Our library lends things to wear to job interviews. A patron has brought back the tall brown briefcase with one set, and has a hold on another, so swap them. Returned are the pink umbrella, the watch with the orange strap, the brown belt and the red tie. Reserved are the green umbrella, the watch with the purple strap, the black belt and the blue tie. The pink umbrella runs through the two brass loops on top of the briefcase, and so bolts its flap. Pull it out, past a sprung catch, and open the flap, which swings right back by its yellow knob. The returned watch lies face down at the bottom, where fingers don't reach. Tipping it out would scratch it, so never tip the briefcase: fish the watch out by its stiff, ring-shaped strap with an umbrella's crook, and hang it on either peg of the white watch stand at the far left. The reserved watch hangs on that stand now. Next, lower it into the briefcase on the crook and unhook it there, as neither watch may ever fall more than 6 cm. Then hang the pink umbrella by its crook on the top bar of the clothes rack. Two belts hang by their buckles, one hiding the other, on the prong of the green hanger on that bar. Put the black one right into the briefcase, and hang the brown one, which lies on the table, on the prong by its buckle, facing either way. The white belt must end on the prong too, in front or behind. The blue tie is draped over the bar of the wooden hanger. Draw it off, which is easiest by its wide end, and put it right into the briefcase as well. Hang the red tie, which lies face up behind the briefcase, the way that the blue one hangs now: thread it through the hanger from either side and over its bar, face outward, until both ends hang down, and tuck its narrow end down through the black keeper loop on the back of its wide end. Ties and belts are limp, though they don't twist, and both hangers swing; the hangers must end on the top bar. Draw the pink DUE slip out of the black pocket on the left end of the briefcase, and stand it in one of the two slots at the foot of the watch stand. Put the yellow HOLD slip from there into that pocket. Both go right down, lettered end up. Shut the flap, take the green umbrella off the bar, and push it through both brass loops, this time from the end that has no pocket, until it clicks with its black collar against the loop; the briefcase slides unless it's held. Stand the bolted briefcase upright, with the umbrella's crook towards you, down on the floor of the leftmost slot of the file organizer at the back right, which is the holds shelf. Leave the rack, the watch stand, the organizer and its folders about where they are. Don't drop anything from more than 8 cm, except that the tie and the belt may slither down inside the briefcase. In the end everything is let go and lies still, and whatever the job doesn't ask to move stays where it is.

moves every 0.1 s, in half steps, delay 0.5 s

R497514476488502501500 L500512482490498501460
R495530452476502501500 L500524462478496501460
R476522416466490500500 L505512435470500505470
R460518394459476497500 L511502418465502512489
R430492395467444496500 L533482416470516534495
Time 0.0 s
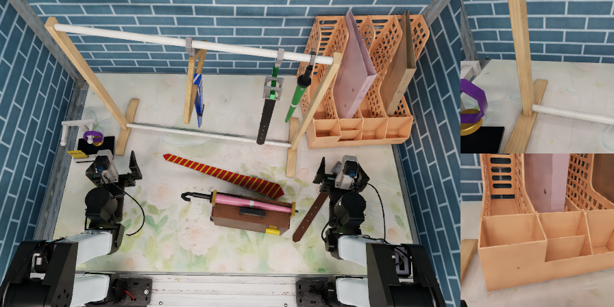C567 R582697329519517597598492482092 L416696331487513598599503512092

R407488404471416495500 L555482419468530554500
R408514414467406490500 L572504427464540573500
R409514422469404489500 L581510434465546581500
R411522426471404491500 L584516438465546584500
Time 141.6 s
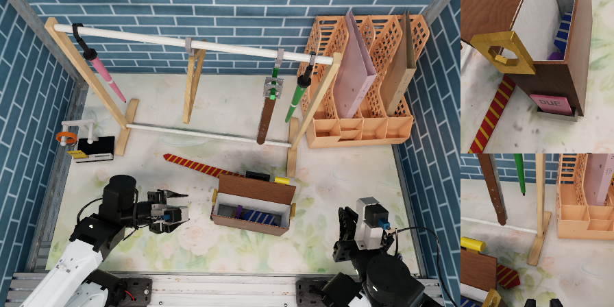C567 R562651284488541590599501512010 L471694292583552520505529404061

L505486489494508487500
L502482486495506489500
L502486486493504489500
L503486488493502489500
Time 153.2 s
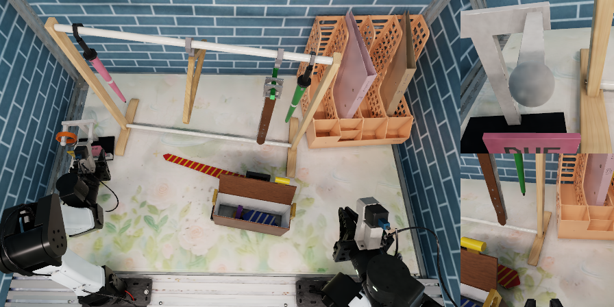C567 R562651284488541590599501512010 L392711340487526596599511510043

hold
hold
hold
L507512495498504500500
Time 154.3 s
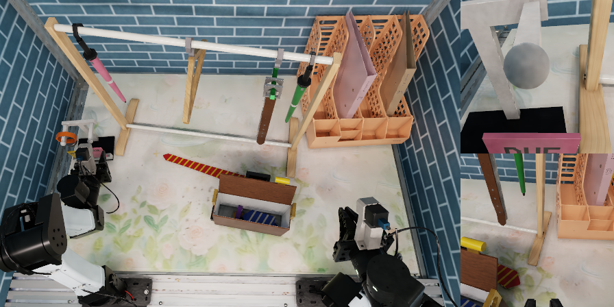C567 R562651284488541590599501512010 L393713339487526596599511510043

L513528492491498493500
L515528492491500493500
L513528494492502487500
L508528497494506483500
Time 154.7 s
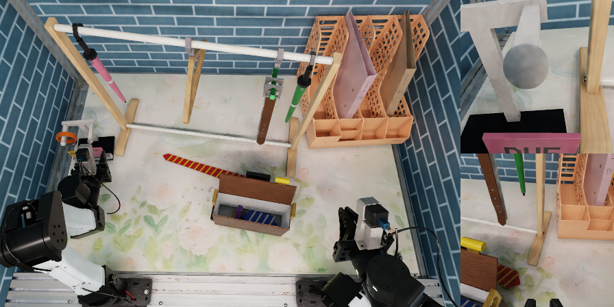C567 R562651284488541590599501512010 L393713339487525596599512510043

L506526497496506480500
L506526499496506480500
L500530502494504481500
L493532505494502483500
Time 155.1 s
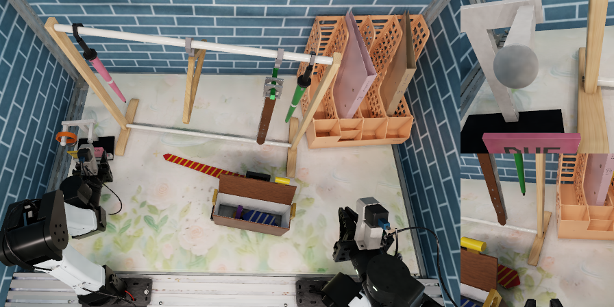C567 R562651284488541590599501512010 L394713339486524596599512511043

L494532505492502485500
L496528500491502489500
L500522500493502491500
L500518500493502491500
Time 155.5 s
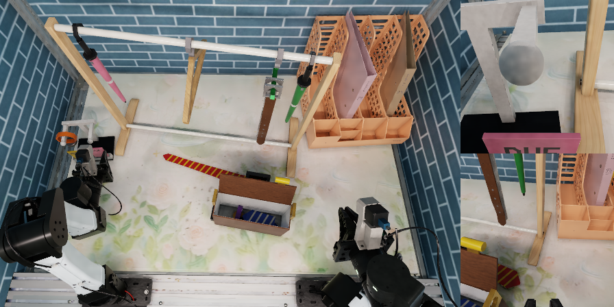C567 R562651284488541590599501512010 L394713339488523597599508510043

L500518500493500491500
L500518500493500491500
L500516500493500493500
L500514498495500494500
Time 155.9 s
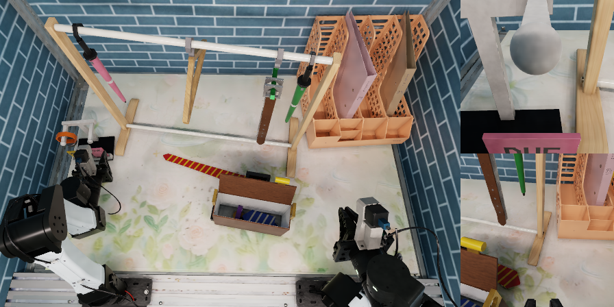C567 R562651284488541590599501512010 L393714340489523597599505510043

L500510498
L500508498
L502504498
hold
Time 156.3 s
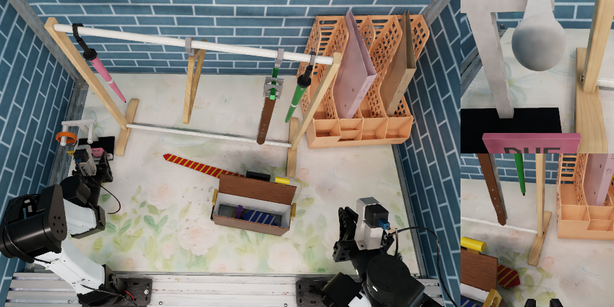C567 R562651284488541590599501512010 L393715340490525596599503510043

hold
L500508496498500500490
L499512494
L499512494
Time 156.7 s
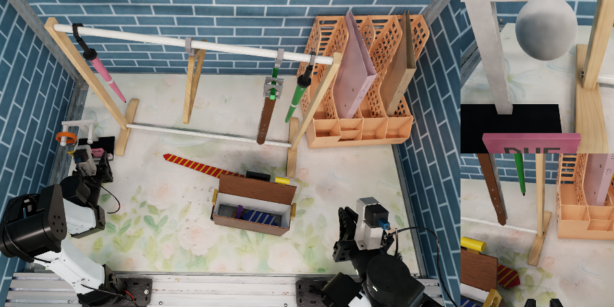C567 R562651284488541590599501512010 L393716340490526596600501510043

L500506496
L500502496500502502519
L500504496500502502519
L500502496500502502513
L502492500
L502486502504502504500
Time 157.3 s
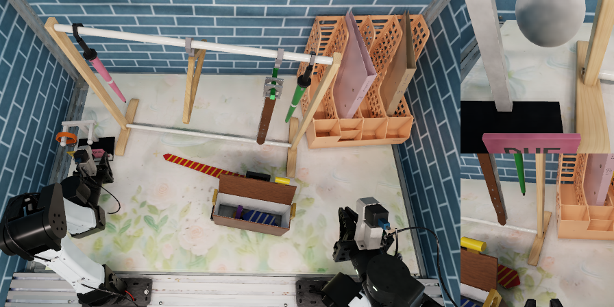C567 R562651284488541590599501512010 L393717339491527596600501510043

L500486502504500504500
L505470487509502505500
L509456473511504507500
L508462449504508504500
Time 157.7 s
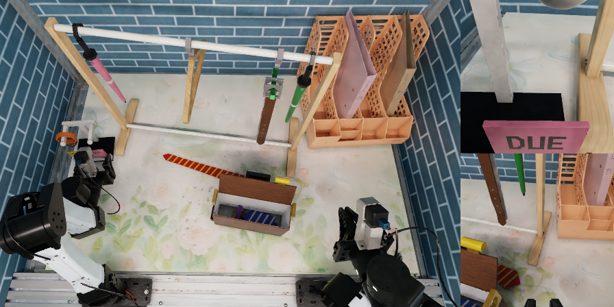C567 R562651284488541590599501512010 L392720339491529595600500510061

L505472437498508502500
L483486444486510498500
L468502453471512493500
L444488468473510495500
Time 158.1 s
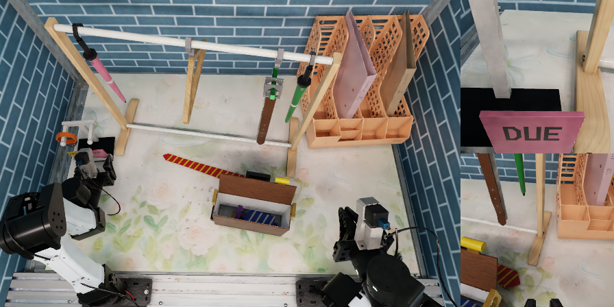C567 R562651284488541590599501512010 L394720336492530595600499509061

L433476475476508499500
L443486480482504500500
L458498483486502500500
L485510490490504497500
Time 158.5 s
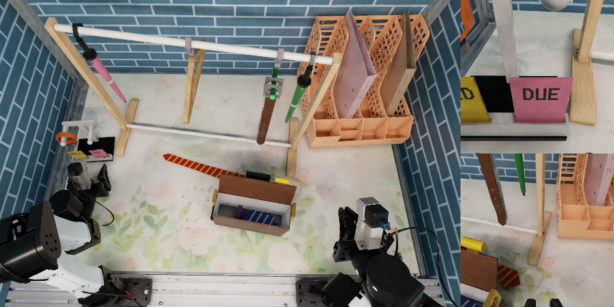C567 R562651284488541590599501512010 L391716327493532595600499508061

L496504498494504499500
L499494506
L497488508
L497486510
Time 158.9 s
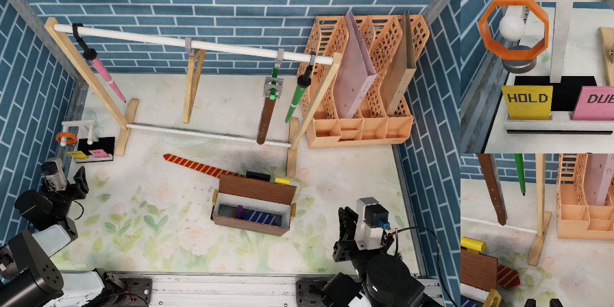C567 R562651284488541590599501512010 L378710323490538592600501510061

L495484511
L495484509
L499490506
L502494502
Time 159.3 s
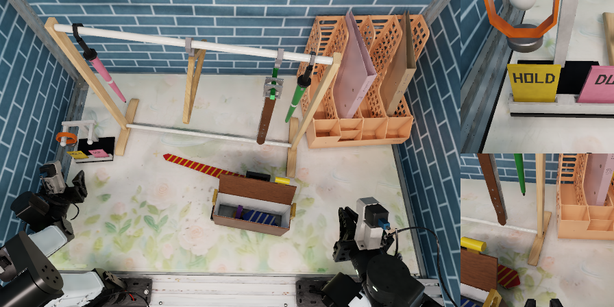C567 R562651284488541590599501512010 L377713321492543590600499509061

L502496500
L500496500
hold
hold
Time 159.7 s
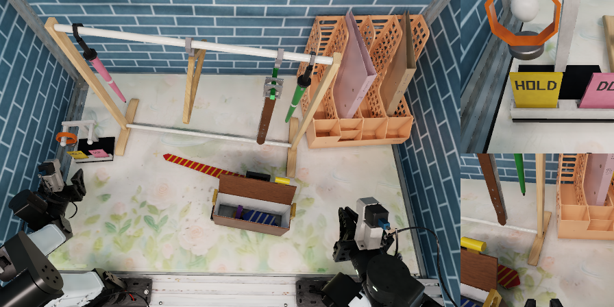C567 R562651284488541590599501512010 L377711322492542590600500509061

hold
L493492523513496505495
L485484546525494507495
L485508562527492505500
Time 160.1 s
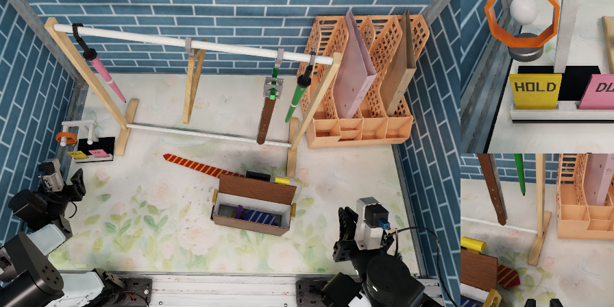C567 R562651284488541590599501512010 L377711322492542590600501508061

L487530566522492499500
L485528560516490498500
L482518554512490501500
L483498544510494503500
L486494536508498503500
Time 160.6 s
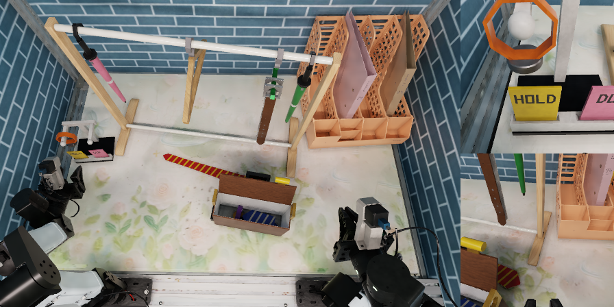C567 R562651284488541590599501512010 L377712327493536593600502507056

L490500517
L493508507
L498516500
L498518500
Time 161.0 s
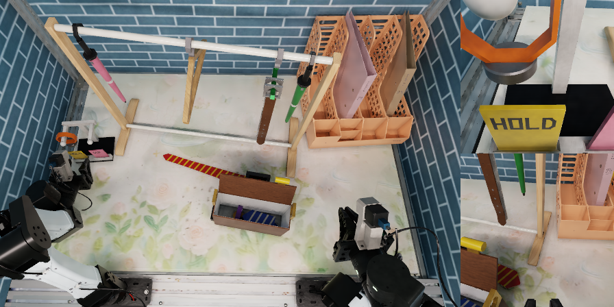C567 R562651284488541590599501512010 L377717335493533594600500507056

L498518500
L498516500
L498512500500496496495
L498504500500496498495
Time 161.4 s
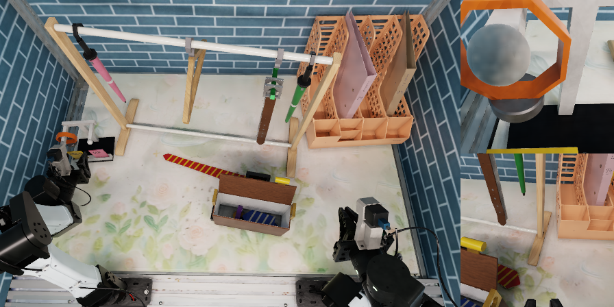C567 R562651284488541590599501512010 L375715338493529595600502507056

L498500500500496500494
L498500500500498500494
L498502498500498500494
L498502498500498500494
L500502498498500500494
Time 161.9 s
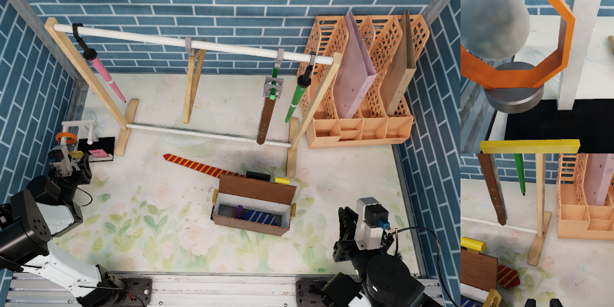C567 R562651284488541590599501512010 L376717338493530595600501507052

L500504498498500500494
L502504498498500500495
L502504498498500500495
L500492500498500498507
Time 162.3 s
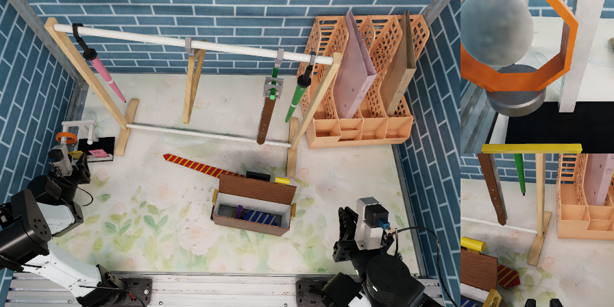C567 R562651284488541590599501512010 L375717339492530595600501508045

L500480504
L500468504
L500458502
L500454502
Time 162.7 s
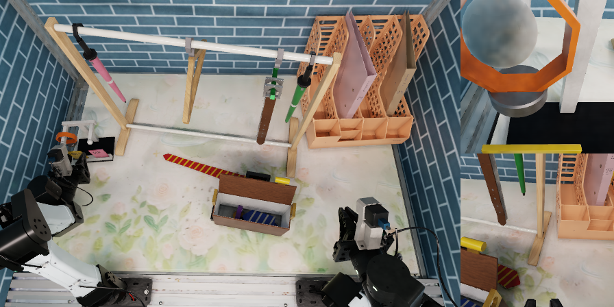C567 R562651284488541590599501512010 L375717339492530595600501508043

L498458502
L498472502
L498480502
L498484502
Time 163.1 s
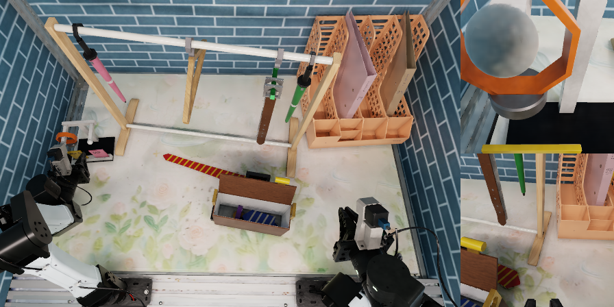C567 R562651284488541590599501512010 L375716338492531595600500509043

L498482502
L498478504
L496478504
L496478504504500504500
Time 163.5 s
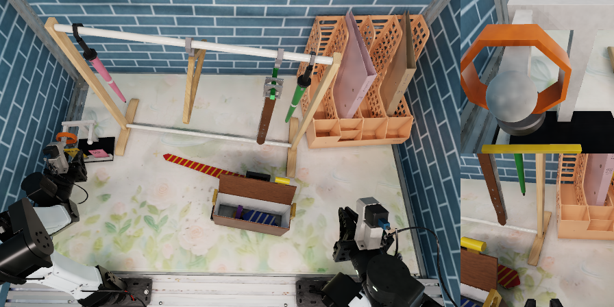C567 R562651284488541590599501512010 L375712338492531595600500509043

L498486504
L500494502
hold
hold
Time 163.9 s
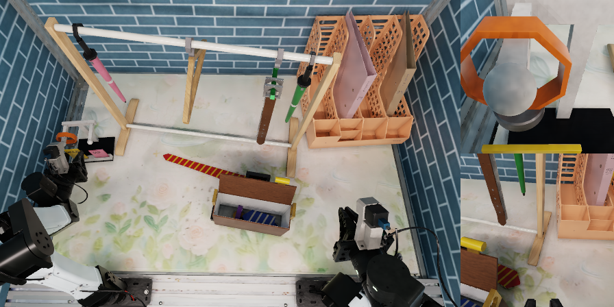C567 R562651284488541590599501512010 L376712338492532594600500509044

L508498479502504502500
L517498458502508504500
L529504432498512502500
L535512418496512498500
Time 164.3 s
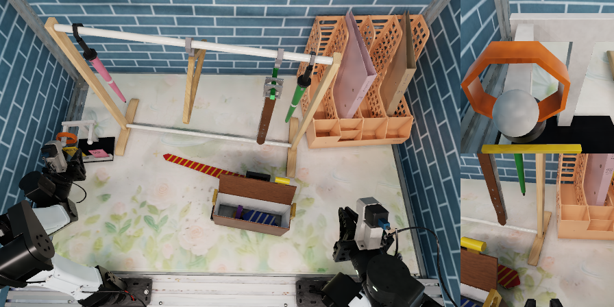C567 R562651284488541590599501512010 L375709339492530595600501509044

L557514419489520495500
L582520422485528492500
L624518425479542490500
L655518426475550489500
L667514425474554487500
L666514423472554487500
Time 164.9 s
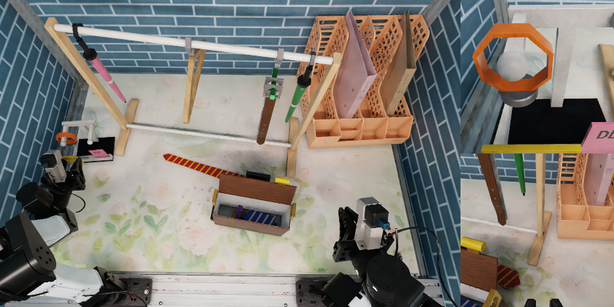C567 R562651284488541590599501512010 L378708330493531595600501507044

L654502424475552491500
L649490431477552495500
L650484435483556496500
L646478443490558499500
